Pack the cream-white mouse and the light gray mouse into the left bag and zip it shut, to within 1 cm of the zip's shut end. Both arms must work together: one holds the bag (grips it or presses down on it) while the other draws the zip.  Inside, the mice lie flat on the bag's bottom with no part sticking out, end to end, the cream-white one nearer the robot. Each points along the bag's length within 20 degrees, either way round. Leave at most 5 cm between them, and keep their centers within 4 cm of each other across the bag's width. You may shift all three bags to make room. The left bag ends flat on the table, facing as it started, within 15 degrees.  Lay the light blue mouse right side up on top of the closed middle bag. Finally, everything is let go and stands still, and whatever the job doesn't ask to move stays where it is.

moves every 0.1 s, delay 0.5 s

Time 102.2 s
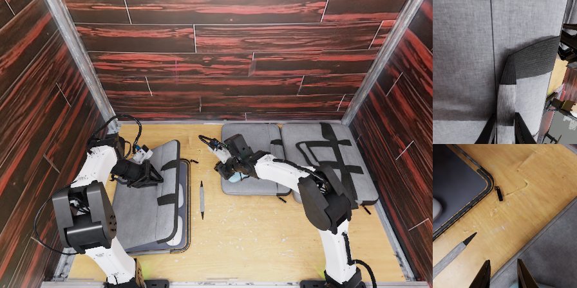C551 R499707389449575542565502576031 L448693361564576509576435504018

R501495500
R501496500
hold
hold
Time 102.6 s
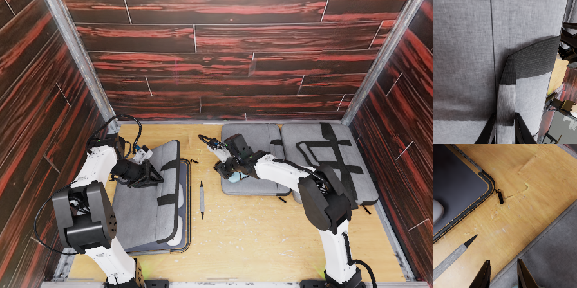C551 R498706389448574542565502576031 L448693361564576509576435504018

R501503499
R501503499
R502503499
R502502500
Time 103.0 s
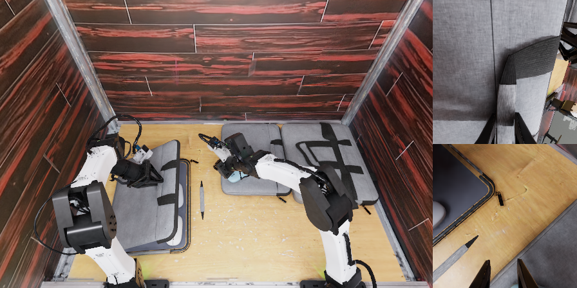C551 R498704389447573543565502576031 L448693361564576509576435504018

R501502499
R501502499
R501503499
R502503500 L503505500500501503490
R502502500 L506509500500501505490
L509519500499500510490
L513525500499499513490
R494506504500498500500 L514531501499498516490
R489510508501495501500 L514533503500498517490
R479518515502492502500 L512535504500497518490
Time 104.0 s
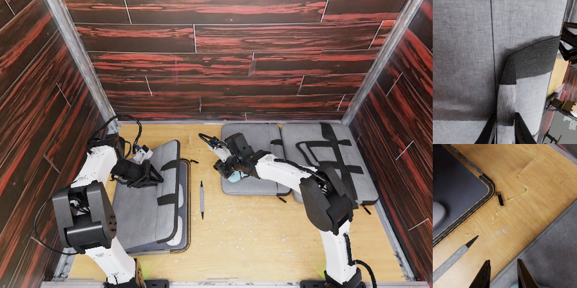C551 R498705389448574543565502576031 L448694361563577509577437503018

R470526521502489503500 L511536505501497518490
R465535523502486504500 L508534505501496516490
R465538521502485504500 L505533506500495515490
R471531518502486504500 L501527508500494513490
